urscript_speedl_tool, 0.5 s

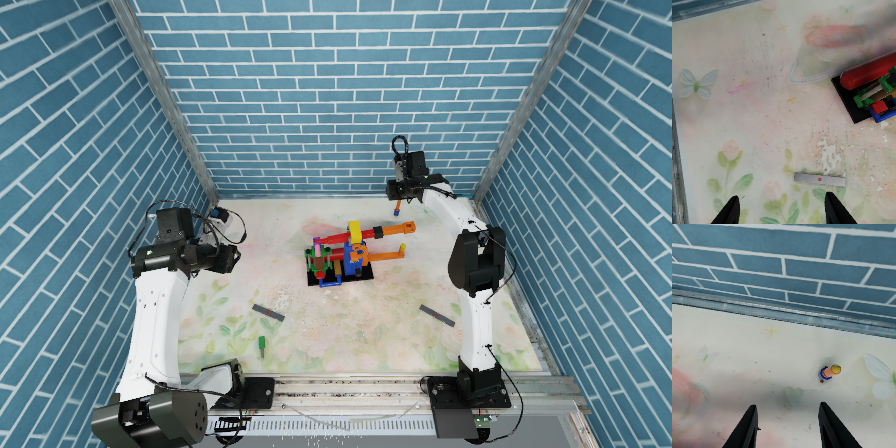R 198 671 715, -20 71 68, 97 7 21, 39. L -288 602 402, 15 79 59, 97 0 -25, 53. Camera 861, 0 77 64, 100 1 0

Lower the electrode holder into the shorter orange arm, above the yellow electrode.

speedl(in_tool([-0.067, 0.084, 0.045, -0.07, 0.03, -0.14]), a=5) # right
rq_move(151) # right
speedl(in_tool([0.000, 0.000, 0.000, 0.00, 0.00, 0.00]), a=5) # left
rq_move(109) # left
